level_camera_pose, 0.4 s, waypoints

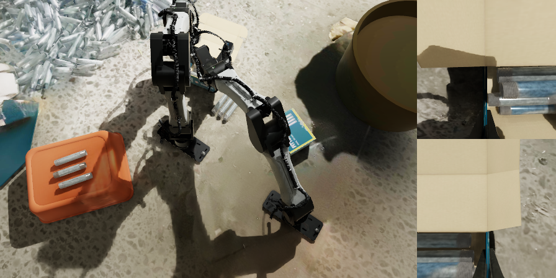R 57 930 597, 27 74 62, 91 1 -41, 2. L -84 924 617, 4 100 -2, 91 -4 -41, 3. Camera 983, 0 95 33, 100 0 0
R514732399527574562591501459002 L479731404504600498591496459003

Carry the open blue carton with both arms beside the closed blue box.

R516721398529574561590500456000 L480719404502600498591498458000
